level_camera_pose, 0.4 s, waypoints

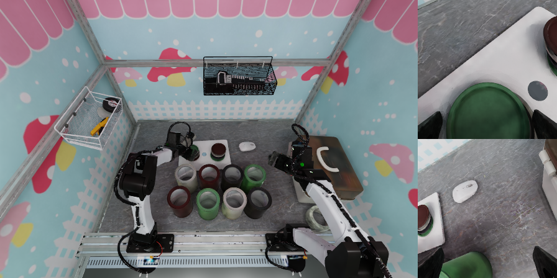R 334 707 433, -7 71 70, 91 33 -24, 99. L -109 833 590, 45 69 56, 79 -1 -62, 99. Camera 878, 0 78 63, 100 0 0
R584677358493571570591533476099 L473708398545569556579499438099

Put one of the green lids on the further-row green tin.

L473708397545570555579499438094
